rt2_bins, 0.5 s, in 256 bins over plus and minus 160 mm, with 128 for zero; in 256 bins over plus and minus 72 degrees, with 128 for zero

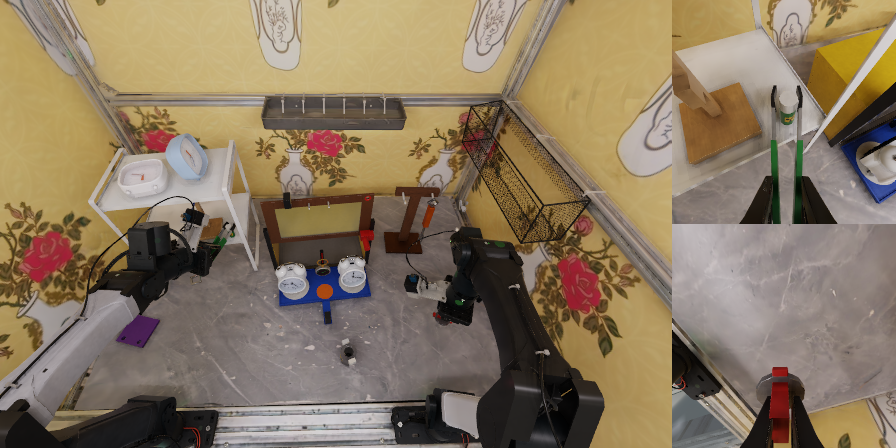R 203 -338 147, -3 0 -100, 91 -42 -2, 11. L 368 244 201, 76 -27 -59, -33 -94 1, 21. Camera -63 -63 801, 65 -2 -76, -2 -100 1

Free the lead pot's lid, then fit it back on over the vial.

0 128 128 128 128 128 128 255 128 128 134 128 127 128 216
